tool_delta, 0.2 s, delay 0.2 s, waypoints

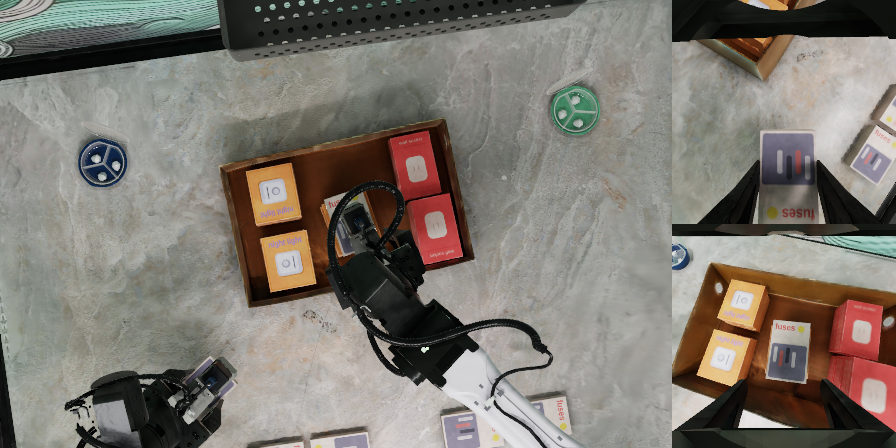R 36 1157 15, -28 82 50, 90 4 44, 77. L -187 1178 -183, 36 88 32, 69 -2 -72, 57. Camera 1273, 0 100 4, 100 0 0

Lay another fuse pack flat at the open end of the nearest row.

R529504534490499511501 L448543496478505538487
